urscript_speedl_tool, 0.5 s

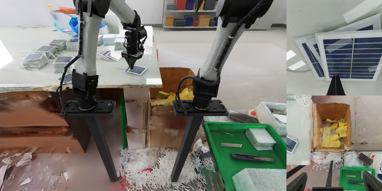R 273 101 686, 0 88 47, 100 -1 2, 92. L -69 395 732, -7 100 0, 86 6 -51, 0. Camera 1205, 0 64 77, 100 0 0

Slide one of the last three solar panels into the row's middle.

speedl(in_tool([0.000, 0.000, 0.000, 0.00, 0.00, 0.00]), a=5) # right
rq_move(3) # right
speedl(in_tool([0.001, -0.060, 0.021, -0.11, -0.03, -0.43]), a=5) # left
rq_move(255) # left
